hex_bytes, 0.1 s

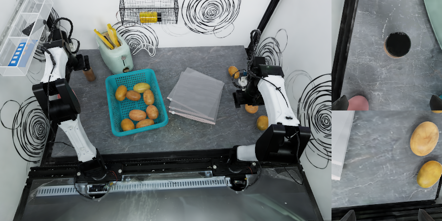R 354 724 443, 11 99 11, 99 -11 6, 73. L -431 733 655, -11 91 41, 97 0 26, 91. Camera 901, 1 87 49, 100 -1 0

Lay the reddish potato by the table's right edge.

8197867F881D8107A42FC800800800800800800000
